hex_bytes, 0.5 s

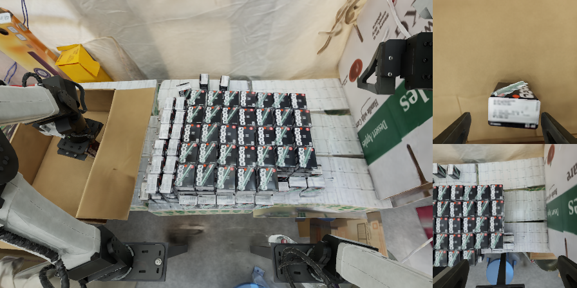R 283 250 230, 1 89 46, 100 0 -3, 94. L -407 566 267, -31 95 3, 19 3 98, 76. Camera 642, -1 90 43, 100 1 0

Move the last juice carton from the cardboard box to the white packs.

8008008008008008000007C180B8BA7F87F68202FA
